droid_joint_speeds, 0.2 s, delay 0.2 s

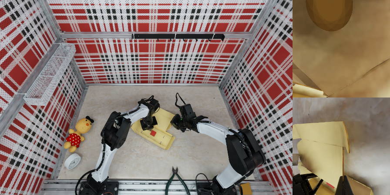R joints 24 98 56 -17 -11 61, 355 -109 73, 40 39 -83, -43 -72 -55, 1. L joints -35 129 99 -58 9 -50, 342 36 16, -7 -14 -99, 27 -96 12, 0. Camera -96 57 911, 62 1 -78, 1 -100 0

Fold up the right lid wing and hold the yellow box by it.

[0.00, 0.01, 0.01, -0.01, 0.00, 0.01, 1.00, 0.00, 0.00, -0.01, 0.00, 0.00, 0.00, 1.00]
